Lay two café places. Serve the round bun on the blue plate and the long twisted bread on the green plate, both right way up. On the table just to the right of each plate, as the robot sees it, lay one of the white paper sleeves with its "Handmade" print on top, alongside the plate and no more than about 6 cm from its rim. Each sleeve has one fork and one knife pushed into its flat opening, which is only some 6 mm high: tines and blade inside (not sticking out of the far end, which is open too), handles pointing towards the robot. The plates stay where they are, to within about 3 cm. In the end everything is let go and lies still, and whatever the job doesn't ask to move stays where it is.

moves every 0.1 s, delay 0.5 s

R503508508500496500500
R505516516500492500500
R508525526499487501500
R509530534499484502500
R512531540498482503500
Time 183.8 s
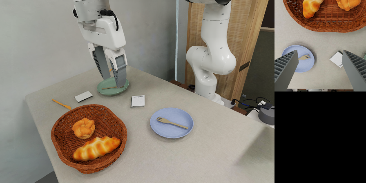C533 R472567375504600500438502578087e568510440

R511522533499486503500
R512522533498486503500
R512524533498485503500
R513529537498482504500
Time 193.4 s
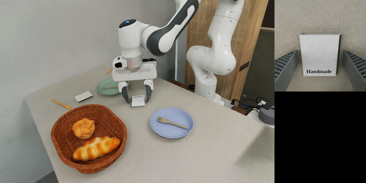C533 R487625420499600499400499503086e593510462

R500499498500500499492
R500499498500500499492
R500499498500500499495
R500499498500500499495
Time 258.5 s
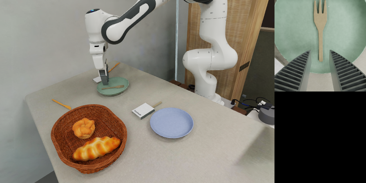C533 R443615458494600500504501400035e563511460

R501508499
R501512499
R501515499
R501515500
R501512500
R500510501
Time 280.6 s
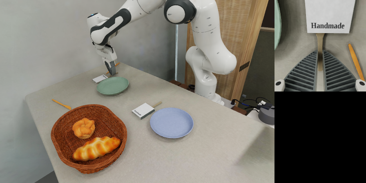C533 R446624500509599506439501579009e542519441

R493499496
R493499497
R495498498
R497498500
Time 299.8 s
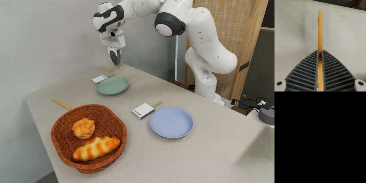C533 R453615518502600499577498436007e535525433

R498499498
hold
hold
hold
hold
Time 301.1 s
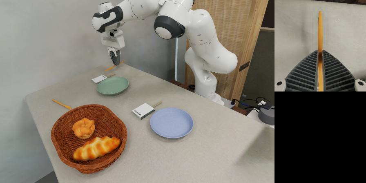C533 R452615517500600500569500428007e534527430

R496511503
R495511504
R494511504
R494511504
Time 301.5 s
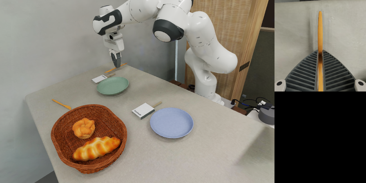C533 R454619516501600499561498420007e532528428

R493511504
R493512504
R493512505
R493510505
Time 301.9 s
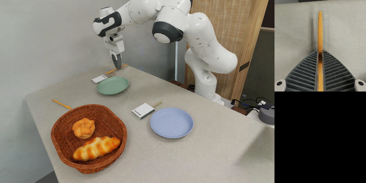C533 R455621516502600499559498420007e532529427

R493507506
R493505506
R493505506
R493505506
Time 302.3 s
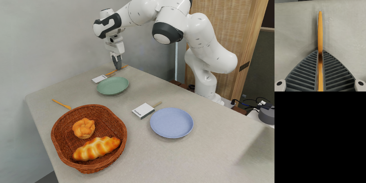C533 R455623516502600499559498419007e531530427

R493505506
R493505506
R493505506
R495504505
R497503503
R498502502
R498502501
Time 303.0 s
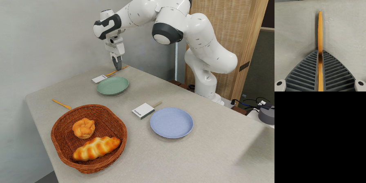C533 R454624516502600499559498419007e531530427

R499502501
R499497500
R500492499
R500492499
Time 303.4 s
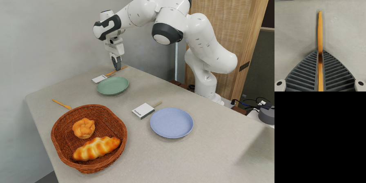C533 R453625517501600501559500420007e531530427

R501493498
R501493497
R502494496
R502495496
R502495496
R502495496
R502495496
R502495496
R502495496
R502496497
R503497498
R502499500
R502499501
R502500501
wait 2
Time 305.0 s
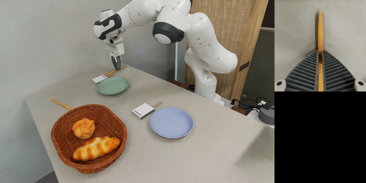C533 R453624516501600501560500420007e532530427

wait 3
R499499499501499499500
R497499498
R495500496
R493500496
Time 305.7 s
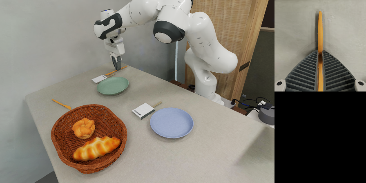C533 R454624515501600500560500420007e532529427

R492500496
R491500496
R490501496
R490501496
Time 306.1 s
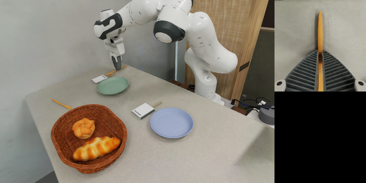C533 R454624515501600501561500420007e533529427

R490501497
R489501497
R489501497
R489501497
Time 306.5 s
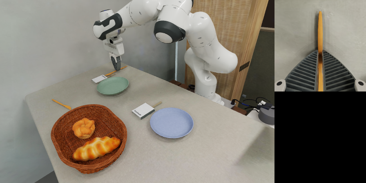C533 R453624514501600501561500421007e533529426

R491501498
R492501500
R494501501
R494501502
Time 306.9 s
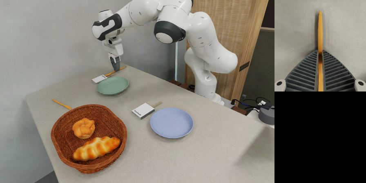C533 R451624512501600501561500421007e533529426

R495501502
R495501502
R495501502
R495501502
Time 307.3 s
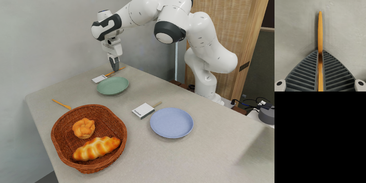C533 R450624511501600501561500421007e533529426

R495501502
R495502502
R497502502
R499502503
R500502503
R500502502
R500502502
R500502502
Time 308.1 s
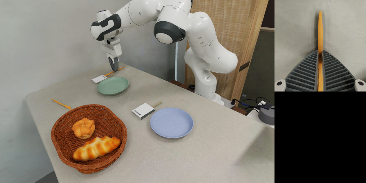C533 R449624511501600501561500421007e532529426

R501502502
R501501502
R501501502
R501501502
R501501502
R501502502
R501502502
R501502502
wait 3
R498501499
R496501497500500498500
R494501494
R493501493
R493500492
R493500491
R493500491
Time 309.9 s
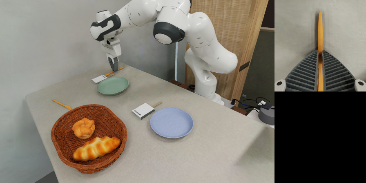C533 R448624512501600501561501420007e531530427

R492500491
R492500491
R492500491
R492500490
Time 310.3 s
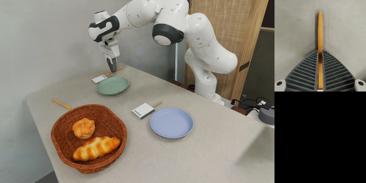C533 R446624510502600502561501421007e530531426

R491500490
R491500490
R491500490
R491500491
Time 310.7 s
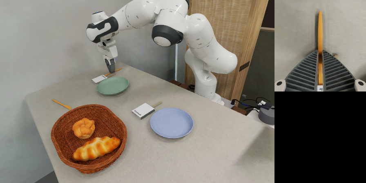C533 R443624508502600502561501421007e530532426

R492500491
R493500492
R493500492
R493500491
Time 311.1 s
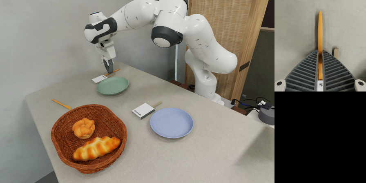C533 R441624506502600503561501421007e529532426

R494500492
R496500493
R497501495
R498501496
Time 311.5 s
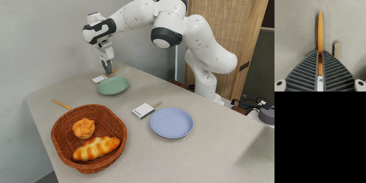C533 R438624505502600503561501421007e528533426

R499501496
R499500496
R499500496
R499500496
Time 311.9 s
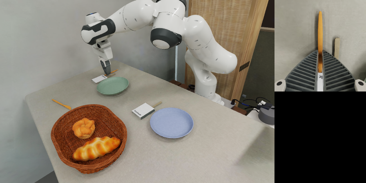C533 R437624504503600503561501421007e527534426

R500501496
R500501495
R500501495
R500501495
R500501495
R500500495
R500500497
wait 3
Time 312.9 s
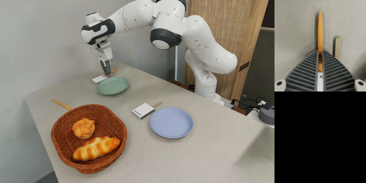C533 R437624504503600503561501421007e527534426

R500499499500500500514
R500499500500500500508
R500499500
hold
hold
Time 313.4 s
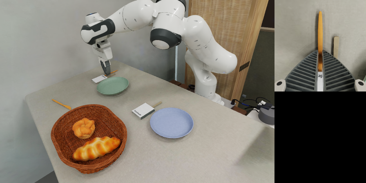C533 R437624503503600501560500420007e527534426

hold
hold
R500485500
R500471500501499500500
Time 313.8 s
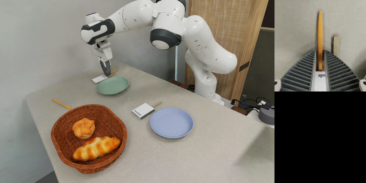C533 R436624502503600501560500420016e527534426

R496458495501491501520
R493451489502484501520
R489459478502477501511
R485469469501473502500
R482482463501471502500
R480491460501470501500
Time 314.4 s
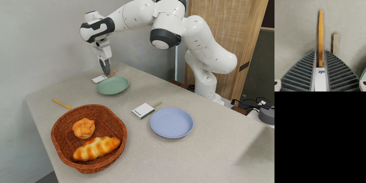C533 R436620503502600501561500421020e527534426

R486497470501478501500
R483498471501478501500
R480498471502476502500
R484497478502480502500
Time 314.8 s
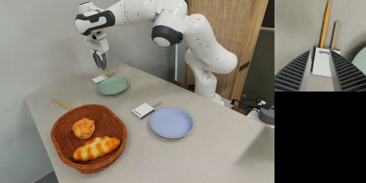C533 R430609498500600504574503433035e529532426

R480496475502479503500
R477496472503476503500
R481496479502480503500
R478496475503478503500
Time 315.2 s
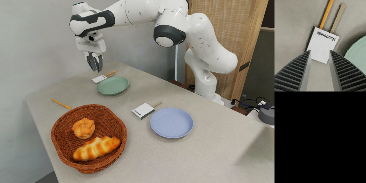C533 R425609487499600505587503451035e530532425

R475496473503476504500
R479496481503481503500
R477496478504479503500
R474496476504476503500
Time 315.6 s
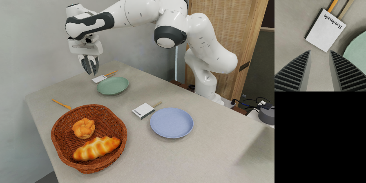C533 R419609479498600505595504468035e530532424

R478496483504480503500
R475497480505479503500
R472497477506477503500
R476498484505481503500
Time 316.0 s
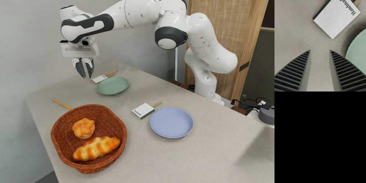C533 R413609470495600506599505486035e529533423

R473499481506479503500
R469499479507477503500
R474499485507481503500
R471498481507479503500
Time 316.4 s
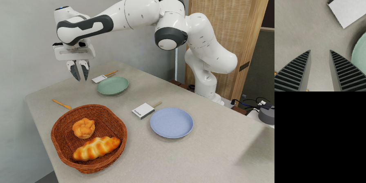C533 R408608462493600506600507504035e528534423

R469498477508477503500
R473497484507481503500
R471497481507479503500
R469498477508477502500
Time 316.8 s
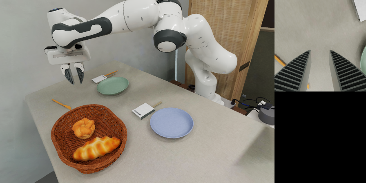C533 R402608454491599507597507522035e526536423

R474497483507481502500
R473500481508479502500
R475502481508478501500
R479501484507481501500
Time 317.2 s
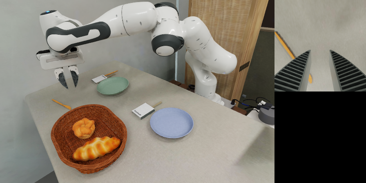C533 R396608446489599508592507539035e523540422

R481505487507482501500
R484507490507483500500
R486508491506483500500
R487507493506485501500
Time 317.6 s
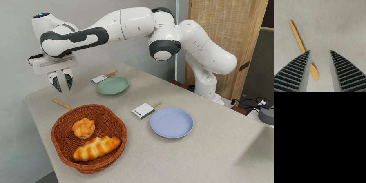C533 R389609439485598510583507555035e520544422

R489504496505488501500
R490502497505490502500
R489502498504490502500
R489502498504490503500
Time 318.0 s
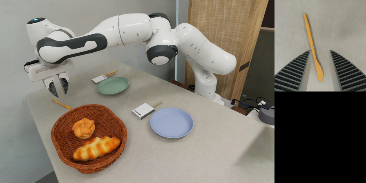C533 R385612434484598511574504567035e517549422

R488503498504490503500
R488504498504491503500
R489503498504492503500
R489500499504493504500
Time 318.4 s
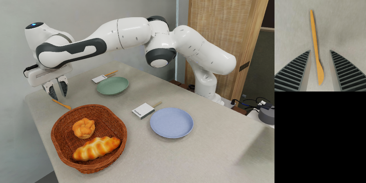C533 R384615432485598512568502574035e515551422

R489497500503494504500
R491496500503495504500
R492495500503495503500
R492495500503496503500
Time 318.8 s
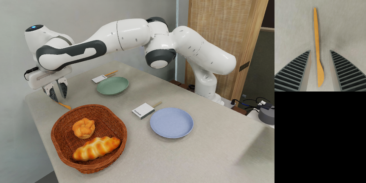C533 R383617431485598512564500577035e515552422

R492496500503496503500
R492496500503496503500
R492496500503496503500
R492496500503496503500
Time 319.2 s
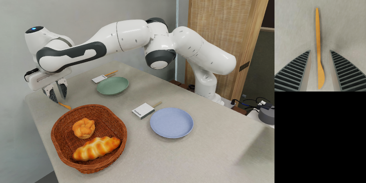C533 R383618431484598513562500578035e515553422

R492496500503496503500
R493496499502496503500
R496497499501497502500
R498497500
R500498500
R500498500
R500498500
R500498500
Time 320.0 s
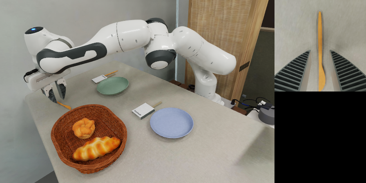C533 R381618431482597515560499580035e515553422

R500498500
R500498500
R501498500
R501498500
R502499500
R502499499
R502499499
R502499499
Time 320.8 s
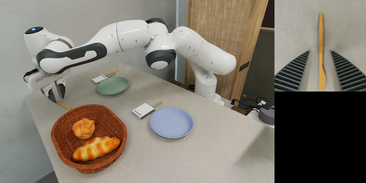C533 R380617431481597515559499581035e515553422

R502505500
R501509501
R501513502
R501513503
R502513503
R501512502
R501511501
R502510501
R501509501
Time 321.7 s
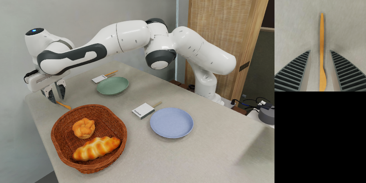C533 R380619431481597514559500581035e515553422

R502509502
R502509501
R502508501
R502507501
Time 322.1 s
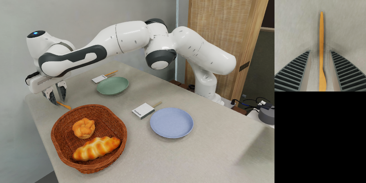C533 R380622431481597514559500581035e514553422

R502505501
R502505501
R502504500
R502503500
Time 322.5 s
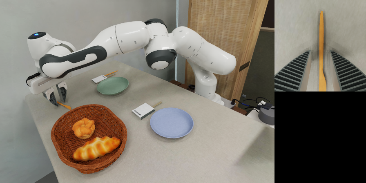C533 R380623431481597514559500581035e514553421

R502503500
R502503500
R502502500
R502500500
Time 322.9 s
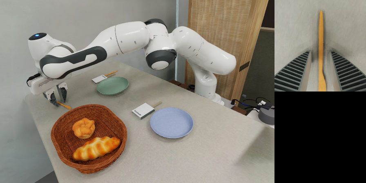C533 R380624431481597514559500581035e515553421

R502500500501501500495
R502500500501501500495
R502500500501501500491
R502500501501501500491
R502500501501501500491
R502500502500501500491
R502500502500501500491
R502500502500501500491
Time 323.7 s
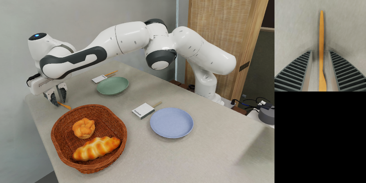C533 R380624431480597514559500581030e515553421

R502500502500501500493
R502500502500501499495
R503500501500501499495
R503500501500501499495
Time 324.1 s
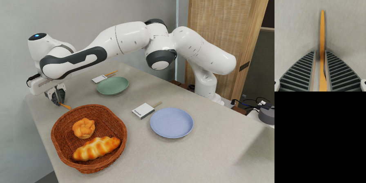C533 R380624431480597514559500581016e515553421

R503500501500501499495
R503500501500501499495
R503500501500501499506
R503490501
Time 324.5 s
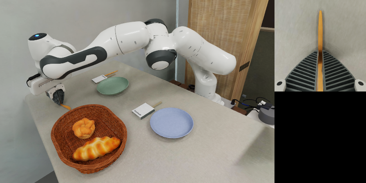C533 R380624431480597514559500581007e515553421

R503481501
R503474500
R503469498
R503475497
R502483499
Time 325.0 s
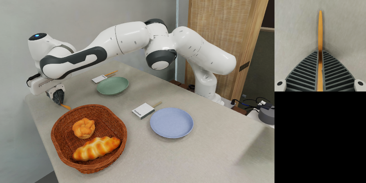C533 R380624431480597514559500581007e515553421

R502490500
R502494501
R502495501
R502495501
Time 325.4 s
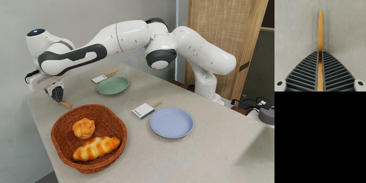C533 R380619432480597515559500581007e515552422

R502495501
R502495501
R502495501
R502495501
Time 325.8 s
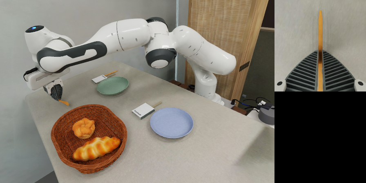C533 R380616431480597514558500581007e515552422

R501495500
R500497499
R499499498
R499501497
R499501497
R499502497
R499502497
